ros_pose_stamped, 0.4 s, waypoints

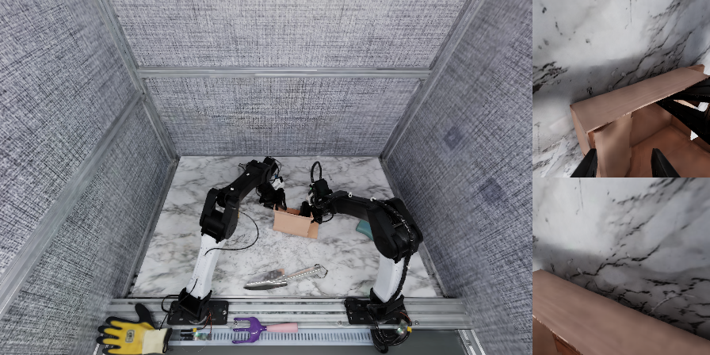R 354 -77 15, 15 49 -86, -17 -84 -51, 0. L 379 9 62, -19 -50 -84, -23 -81 54, 40. Camera -124 72 881, 64 0 -77, 0 -100 0
right_pose: {position: {x: 0.3544, y: -0.0770, z: 0.0151}, orientation: {x: -0.958, y: 0.101, z: -0.050, w: 0.262}}
right_gripper: {position: 0.0000}
left_pose: {position: {x: 0.3791, y: 0.0093, z: 0.0619}, orientation: {x: 0.950, y: -0.140, z: -0.061, w: 0.273}}
left_gripper: {position: 0.0398}

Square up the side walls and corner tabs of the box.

right_pose: {position: {x: 0.3514, y: -0.0855, z: 0.0024}, orientation: {x: -0.964, y: 0.102, z: -0.047, w: 0.241}}
left_pose: {position: {x: 0.3780, y: 0.0136, z: 0.0537}, orientation: {x: 0.958, y: -0.124, z: -0.068, w: 0.250}}
left_gripper: {position: 0.0388}
